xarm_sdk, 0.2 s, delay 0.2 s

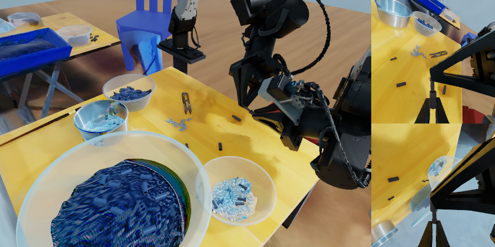R 234 166 125, 75 36 -56, 12 76 64, 5. L 222 200 101, 10 -93 -34, -86 -26 45, 8. Camera 604 390 413, -51 -57 -65, -74 67 1
right.set_servo_cartesian([233.5, 166.3, 124.5, 130.9, 31.6, 140.1])
right.set_gripper_position(47)
left.set_servo_cartesian([222.3, 200.4, 101.2, 127.4, -55.6, -26.2])
left.set_gripper_position(69)

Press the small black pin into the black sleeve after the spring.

right.set_gripper_position(0)
left.set_servo_cartesian([224.6, 198.3, 103.1, 127.4, -55.6, -26.2])
left.set_gripper_position(0)
